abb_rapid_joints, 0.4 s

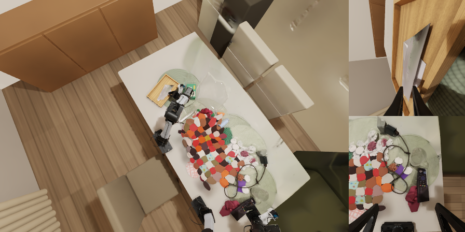R joints -13 76 96 -83 -5 -12, 277 -358 316, 46 -1 -89, 1 -100 1, 95. L joints 31 124 74 -31 -62 2, 261 641 49, -39 79 -47, 32 -36 -88, 17. Camera 54 216 1313, 10 18 -98, 86 -51 0
T_ROB_R: MoveAbsJ [-13.0,76.5,96.3,-82.8,-5.3,-12.4], vmax, fine, tool0;
T_ROB_R: g_MoveTo 94.6;
T_ROB_L: MoveAbsJ [30.8,124.1,73.7,-31.0,-61.6,2.3], vmax, fine, tool0;
T_ROB_L: g_MoveTo 17.4;

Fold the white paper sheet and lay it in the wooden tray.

T_ROB_L: MoveAbsJ [32.0,116.2,80.8,-48.4,-46.7,3.6], vmax, fine, tool0;
T_ROB_L: g_MoveTo 16.7;
